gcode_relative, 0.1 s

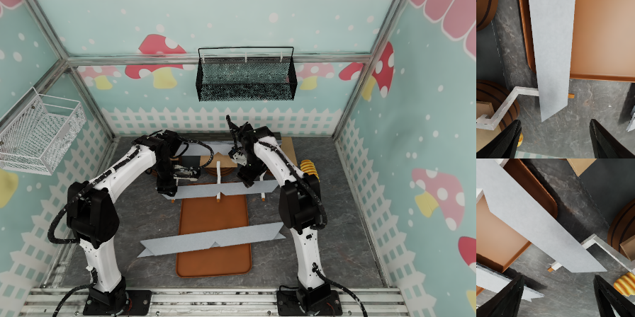R 409 -139 121, 7 -2 -100, 77 -64 7, 78. L 378 173 123, 11 1 -99, -99 -6 -12, 78. Camera -119 -75 894, 63 0 -78, 0 -100 0

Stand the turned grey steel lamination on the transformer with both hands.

T1 G91 G1 X-0.3 Y0.0 Z-0.1 A-0.5 B0.1 C6.8 S77.8
T2 G91 G1 X2.4 Y-6.1 Z-0.2 A0.0 B0.1 C0.0 S77.7
